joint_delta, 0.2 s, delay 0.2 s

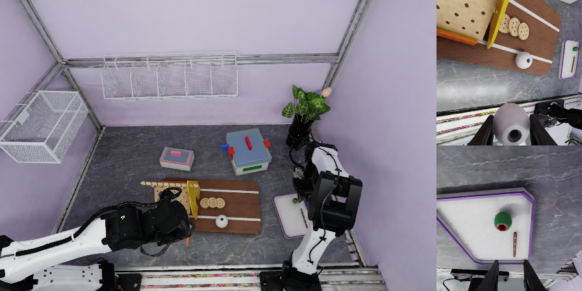R joints -17 108 81 -77 4 -20, 272 -399 64, -25 2 -97, 5 -100 -3, 27. L joints -69 68 61 -51 -10 -79, 130 35 176, 33 -42 -84, 12 -87 48, 37. Camera -118 -63 881, 64 -1 -77, -2 -100 -1

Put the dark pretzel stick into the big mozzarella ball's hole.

R499523484496528507501 L500500500500500500463
